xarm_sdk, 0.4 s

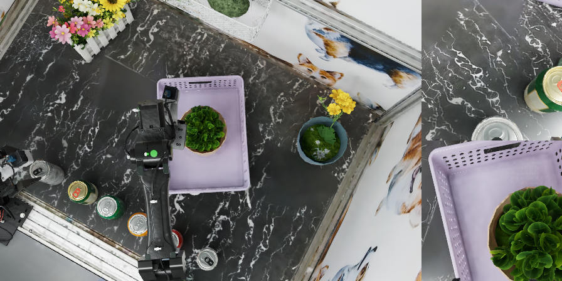R 408 -77 229, 46 9 -88, 31 -95 7, 44. L 144 196 211, 57 -42 -71, -60 -80 0, 70. Camera 216 -291 1483, 16 9 -98, 47 -88 0
right.set_servo_cartesian([407.8, -77.0, 229.2, 175.8, -27.8, 20.1])
right.set_gripper_position(399)
left.set_servo_cartesian([143.7, 195.7, 211.5, -179.7, -44.9, -37.1])
left.set_gripper_position(640)

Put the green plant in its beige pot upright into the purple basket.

right.set_servo_cartesian([403.5, -80.5, 242.6, 175.3, -28.9, 19.7])
right.set_gripper_position(405)
left.set_servo_cartesian([143.7, 195.7, 211.4, -179.7, -44.9, -37.2])
left.set_gripper_position(642)
